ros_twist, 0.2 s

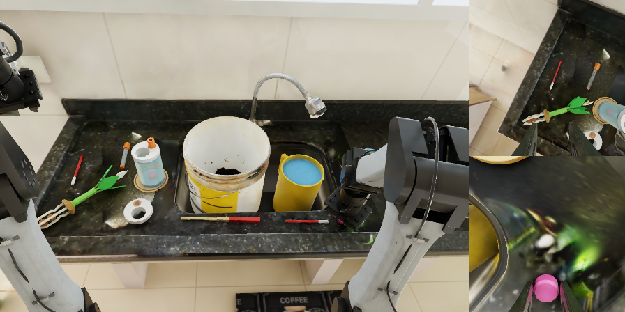R 307 -342 14, 17 -19 -97, -77 -64 -1, 29. L 423 433 301, 44 21 -88, 43 -90 0, 34. Camera -120 6 702, 70 -6 -71, -4 -100 4

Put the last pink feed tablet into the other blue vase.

right_twist: {linear: {x: -0.001, y: -0.001, z: -0.001}, angular: {x: -0.03, y: 0.01, z: 0.00}}
right_gripper: {position: 0.021}
left_twist: {linear: {x: 0.000, y: 0.000, z: 0.000}, angular: {x: 0.00, y: 0.00, z: 0.00}}
left_gripper: {position: 0.034}
